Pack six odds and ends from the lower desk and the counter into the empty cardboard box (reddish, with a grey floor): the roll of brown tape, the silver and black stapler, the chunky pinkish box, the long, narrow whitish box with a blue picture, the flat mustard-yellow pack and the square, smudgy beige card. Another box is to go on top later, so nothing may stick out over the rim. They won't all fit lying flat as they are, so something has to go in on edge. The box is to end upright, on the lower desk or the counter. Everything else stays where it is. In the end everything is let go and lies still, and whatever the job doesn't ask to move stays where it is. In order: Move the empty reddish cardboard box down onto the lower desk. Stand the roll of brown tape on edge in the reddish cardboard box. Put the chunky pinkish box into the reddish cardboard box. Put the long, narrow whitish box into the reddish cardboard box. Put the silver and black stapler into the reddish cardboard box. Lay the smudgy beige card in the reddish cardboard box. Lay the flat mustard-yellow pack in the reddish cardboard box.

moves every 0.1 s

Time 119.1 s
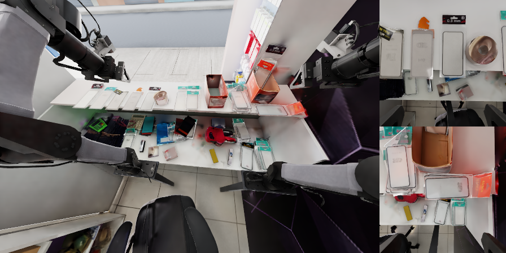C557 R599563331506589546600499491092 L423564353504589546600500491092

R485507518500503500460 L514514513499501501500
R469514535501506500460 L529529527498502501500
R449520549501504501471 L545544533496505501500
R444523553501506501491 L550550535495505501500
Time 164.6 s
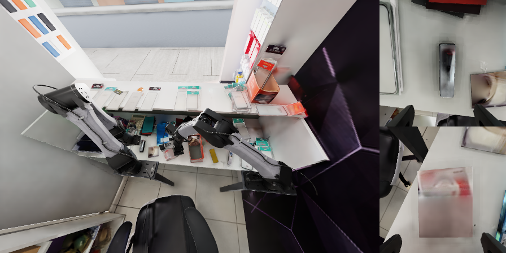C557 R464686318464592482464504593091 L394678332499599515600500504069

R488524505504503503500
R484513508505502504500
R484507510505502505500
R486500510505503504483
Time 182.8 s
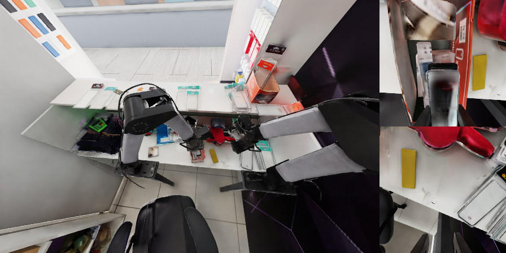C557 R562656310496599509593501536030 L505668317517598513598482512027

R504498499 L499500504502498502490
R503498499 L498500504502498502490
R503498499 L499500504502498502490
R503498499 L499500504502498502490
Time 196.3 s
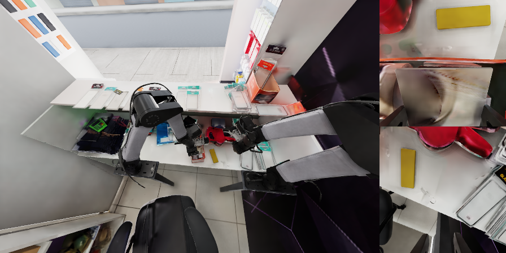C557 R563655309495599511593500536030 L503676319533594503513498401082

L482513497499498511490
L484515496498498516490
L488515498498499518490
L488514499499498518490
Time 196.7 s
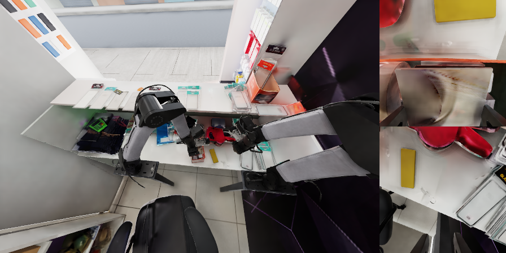C557 R563655309495599511593500536030 L503679319525597500513497401082

L491512499500498513490
L495510501501498509490
L495508502501498506490
L495505503502498504490
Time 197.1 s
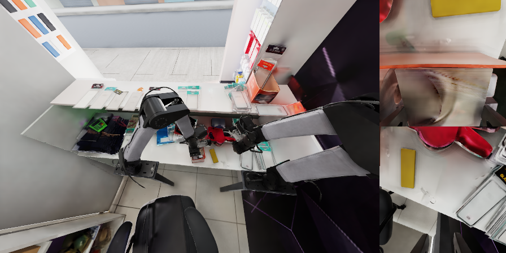C557 R563655309495599511593500536030 L503681318518598499512497401082

L494504503502497503490
L495503504502497503490
L495503503502497503490
L495503503502498503490
L495503503502498502490
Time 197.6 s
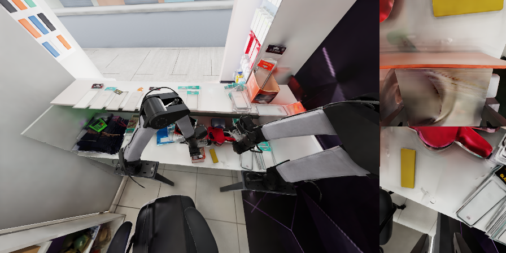C557 R563655309495599511593500536030 L503681319517598500512498401082

L495503502501498502490
L496502501
L497502500
L497502500
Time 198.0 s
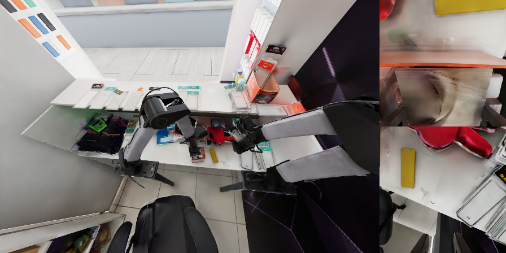C557 R563655309495599511593500536030 L503682319517599500513498401082

L498502500
L498502500
L498501500
L498501499
L498501499
L498501499
L498501500
L498501499
L498501499
L500501500500500500514
L501500501500499500506
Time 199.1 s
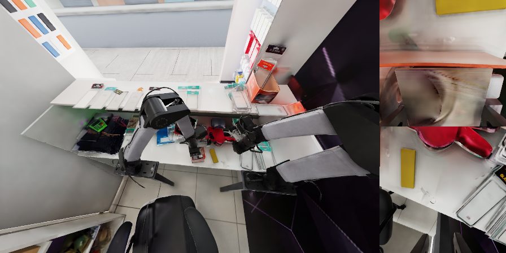C557 R563655309495599511593500536030 L503682319516599501514498401086

L499499500500499501505
L498496499499500501500
R496500508504502501500 L493480496498500502500
R493500515507504502500 L488464494498500504500
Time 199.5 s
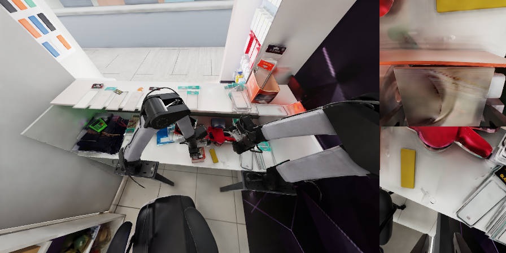C557 R563655309495599511593500536030 L502682319516599501514498401088

R474511524516509507530 L485445497498495503500
R457521529523514511530 L488429505500490499500
R445533520525516513516 L476436513503475493500
R440535518527519516500 L457452518505462491500
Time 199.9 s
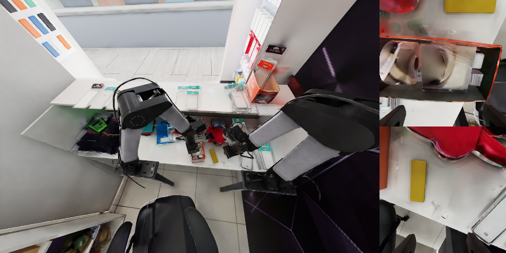C557 R552667308492597521595501532059 L496665319515599502527498404088

R444532517525518514500 L432472513503454495500
R449528517522517513500 L429482513503453495500
R461520517518514510500 L434482514504454495500
R469516515514511507500 L436481515506456495500
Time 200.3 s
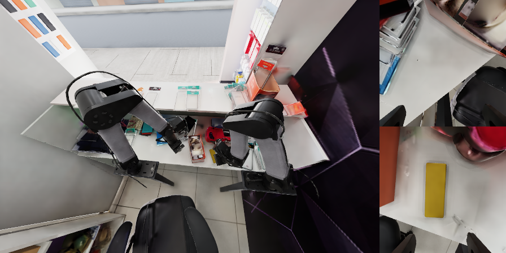C557 R541680305491594532596501526059 L468662320508600506569498428088

R481509511510508504500 L435482511505457496500
R490507506507505500500 L430484506503459498500
R497502506505503499500 L430486505502461499500
R500500506504502499500 L431487503502463500500
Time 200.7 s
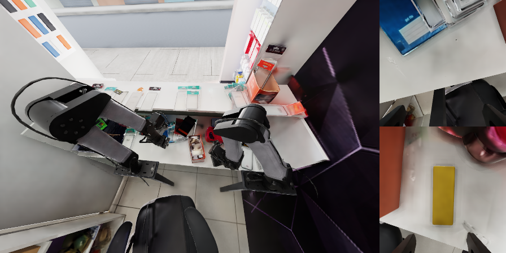C557 R538683305491593535597501524059 L444658323505599511595499469088

R501498506503502499500 L438489502502468501500
R501498506503502499500 L444489503502472501500
R501498506503502499500 L456490506502479501500
R501498506503502499500 L465490509503484501500
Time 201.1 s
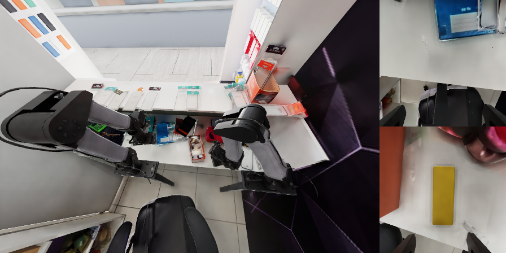C557 R538683305491593535597500524059 L426656323500600509600499506088

R501498506503502499500 L478490512504491500500
R501498505503502499500 L485491515506494500500
R500499504 L492492513505499500500
R500499503 L497493510504502500500
